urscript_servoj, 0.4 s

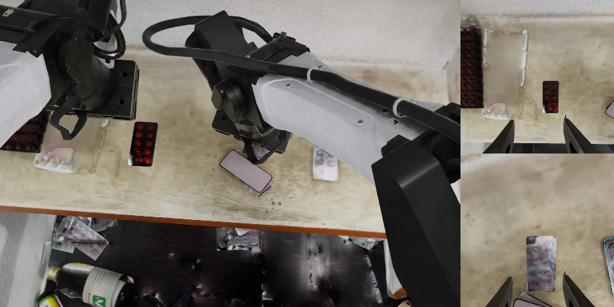R joints 38 114 80 -43 16 52, 358 -4 37, 34 -7 -94, -26 -97 -2, 50. L joints -8 87 66 -49 -3 -8, 337 192 121, 36 1 -93, 1 -100 -1, 50. Camera 1 3 700, 43 4 -90, 8 -100 -1
servoj([0.6656, 1.9972, 1.3979, -0.7455, 0.2714, 0.9043]) # right
rq_move(117) # right
servoj([-0.1396, 1.5127, 1.1436, -0.8477, -0.0543, -0.1325]) # left
rq_move(116) # left

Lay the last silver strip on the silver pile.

servoj([0.6654, 2.0126, 1.3891, -0.7397, 0.2787, 0.9010]) # right
